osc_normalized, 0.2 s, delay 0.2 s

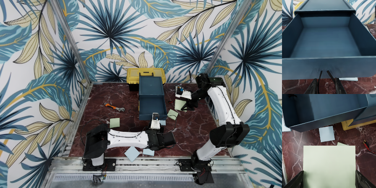R 303 -223 254, 9 46 -88, 97 -23 -1, 74. L 215 -34 189, 93 -3 -37, -3 -100 0, 26. Camera -131 63 877, 64 -2 -77, 0 -100 2

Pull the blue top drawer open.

[0.000, 0.000, 0.000, 0.000, 0.000, 0.000, -0.19, 0.001, -0.004, 0.000, 0.000, 0.000, 0.000, 0.58]
